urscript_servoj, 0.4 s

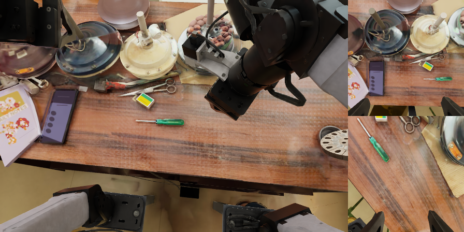R joints 25 81 74 -70 -5 -33, 251 -63 175, 16 18 -97, 85 -52 4, 59. L joints 13 76 98 -84 6 10, 273 247 308, 47 1 -88, 2 -100 0, 92. Camera 59 4 546, 35 8 -93, 10 -99 -4
servoj([0.4321, 1.4134, 1.2961, -1.2172, -0.0857, -0.5842]) # right
rq_move(93) # right
servoj([0.2254, 1.3239, 1.7038, -1.4589, 0.1103, 0.1800]) # left
rq_move(0) # left

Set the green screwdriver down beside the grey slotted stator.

servoj([0.6495, 1.6905, 1.2683, -1.0322, -0.1153, -0.8937]) # right
rq_move(132) # right
